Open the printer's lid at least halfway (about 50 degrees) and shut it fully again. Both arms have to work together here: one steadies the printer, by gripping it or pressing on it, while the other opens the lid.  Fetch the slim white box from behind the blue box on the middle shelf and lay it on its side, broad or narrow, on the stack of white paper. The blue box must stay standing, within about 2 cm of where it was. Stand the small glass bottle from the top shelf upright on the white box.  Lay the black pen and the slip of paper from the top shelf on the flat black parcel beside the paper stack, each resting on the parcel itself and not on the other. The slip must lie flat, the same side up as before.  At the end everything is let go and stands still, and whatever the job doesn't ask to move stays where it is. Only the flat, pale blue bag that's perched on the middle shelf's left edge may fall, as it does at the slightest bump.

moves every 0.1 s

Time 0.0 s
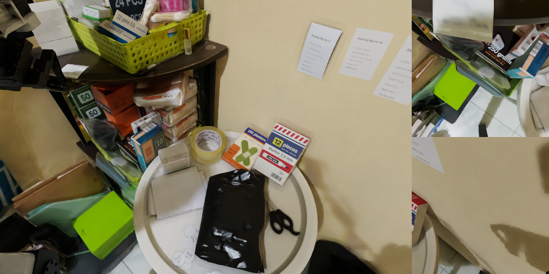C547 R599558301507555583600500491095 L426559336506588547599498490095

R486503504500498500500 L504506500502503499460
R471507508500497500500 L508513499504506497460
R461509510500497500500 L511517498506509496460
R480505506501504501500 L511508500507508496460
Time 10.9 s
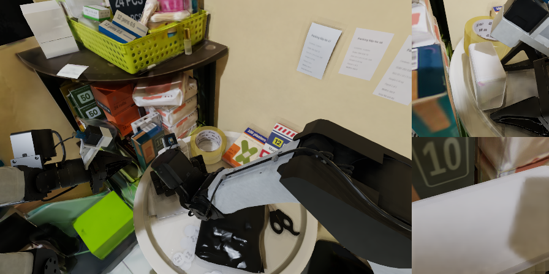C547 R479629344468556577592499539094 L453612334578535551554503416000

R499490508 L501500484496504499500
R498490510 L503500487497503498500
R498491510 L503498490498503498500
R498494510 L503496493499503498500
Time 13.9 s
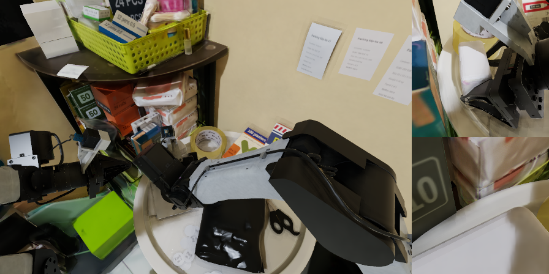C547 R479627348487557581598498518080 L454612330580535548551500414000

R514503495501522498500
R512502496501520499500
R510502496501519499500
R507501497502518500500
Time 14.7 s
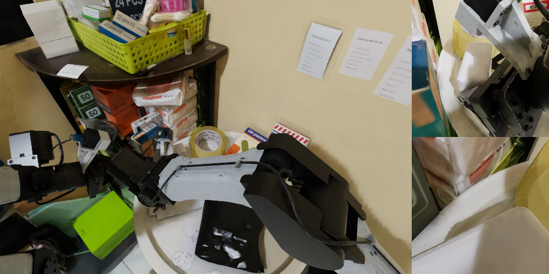C547 R479627347509557582600496491080 L454612330580535548551500414000

R505500501503504501500
R505500501502504501500
R504500501503503500500
R504500501502503500500
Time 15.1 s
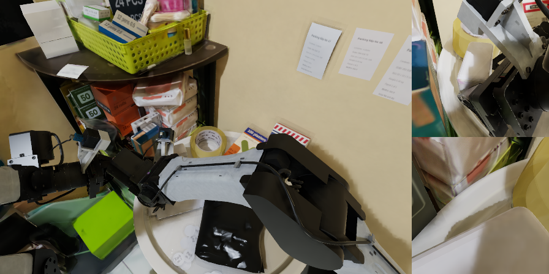C547 R479627347510556582599498489080 L454612330580535548551500414000

R504500501
R503499501
R503499501
R502499500
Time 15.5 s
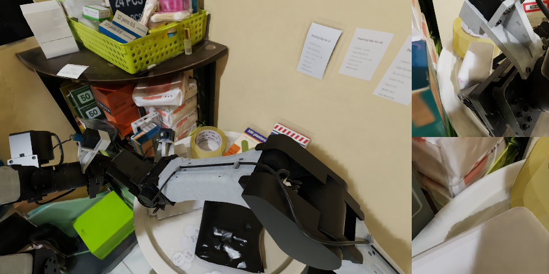C547 R479627347511555582599499488080 L454612330580535548551500414000

R502500500
R502499500
hold
R501499500500500499516 L500500500500500500490
R501499500500500499516
R501500500500500499510
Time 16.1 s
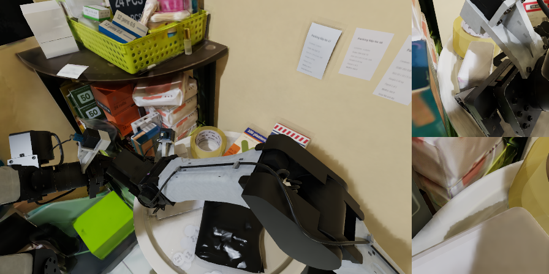C547 R480627347512555583599498487094 L454612330580536548551500414000

hold
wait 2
R494498501501494501500
R488496503502488502500
R487496502502482503500
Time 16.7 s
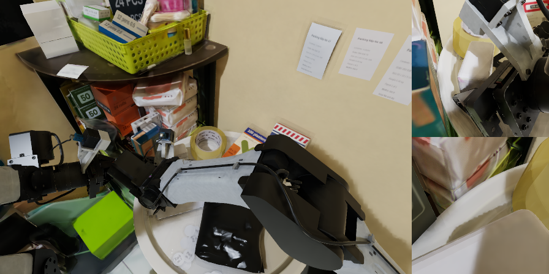C547 R479627348509553585600499490094 L454612330580536548551500414000

R487494499500477502500
R487495496498473501500
R488495495498471501500
R490496494498471500500 L504504503501500499500
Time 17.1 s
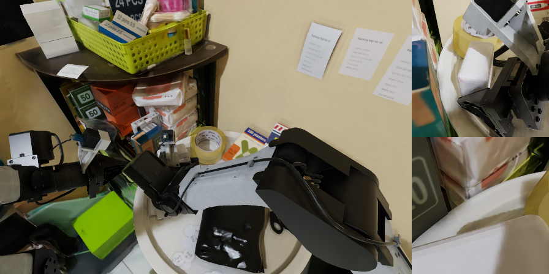C547 R479627347493552585600499509094 L454612331580535548551500414000

R491497493498471500500 L509507506502499498500
R494499493497474499500 L513510508502499497500
R497499492497478499500 L516512507502498496500
R495490496499483502500 L515509510503497496500
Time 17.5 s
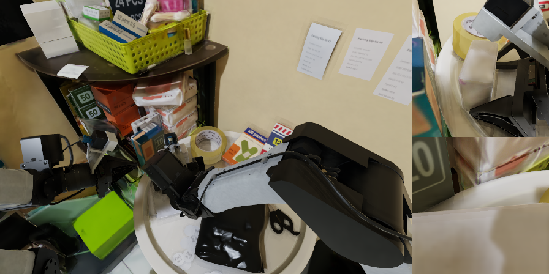C547 R481630346479555581596497527094 L457616333581533548552498415000

R497490496499486502500 L515507512505497496500
R495491496499489502500 L510501510506497497500
R495491496500491502500 L509499509506497497500
R495490496500493502500 L508498508506497497500
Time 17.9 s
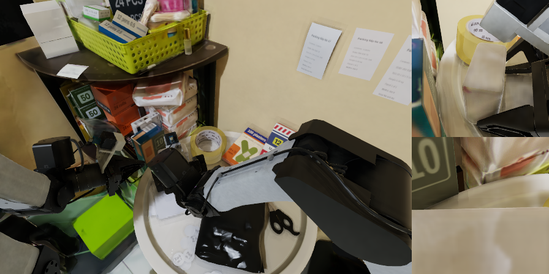C547 R481630346475556579595496532094 L461618337581530551554498416000

R496490496500494502500 L509501506504498497500
R496491496499494503500 L507501502503498498500
R496491495499494503500 L506499501504498498500
R496491496500495502500 L507500501503499498500
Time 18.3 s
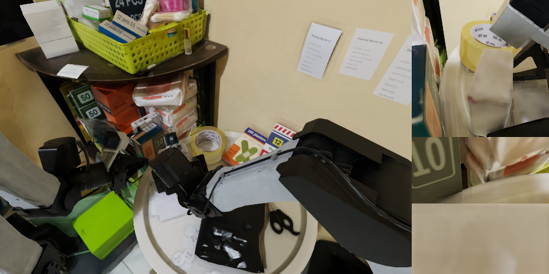C547 R481630345472557577593497536094 L462619339581526553555499416000

R496492499500497502500 L508504500
R496492501 L508504501502499498500
R497493502 L507501501503499499500
R499494503501501502493 L505499500503499499500
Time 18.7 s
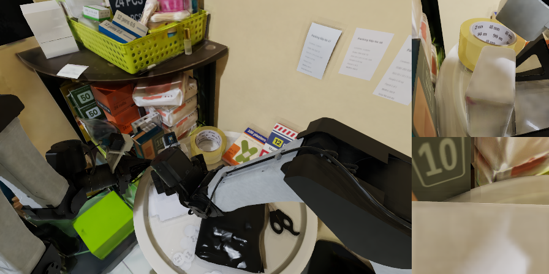C547 R480629344470557576592498538093 L464621340581525553555498417000

R500495503501501502493 L503496499503499500500
R500496502501501502486 L502498498
R499497502501501501486 L502500496
R499498501501501501486 L503501496
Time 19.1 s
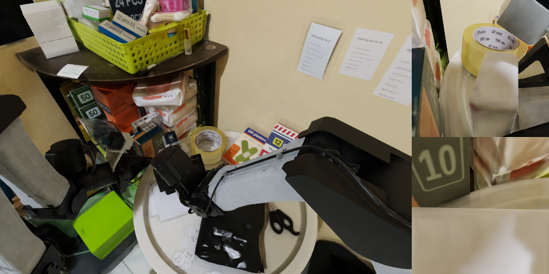C547 R480628345470557576592498538080 L464620340580524554556500417000

R500498501501501501488 L502501495
R500498501501501501493 L501501496
R499498501501501501493 L500501498
R499498501501501501493
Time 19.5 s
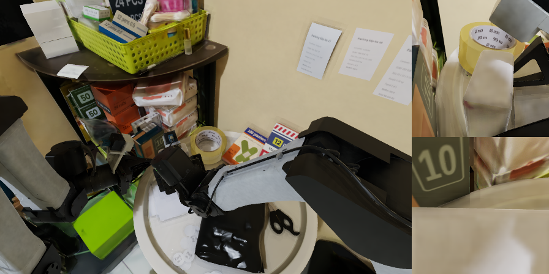C547 R480628345470557576592498538080 L465620340580524554556500417000

hold
hold
hold
hold
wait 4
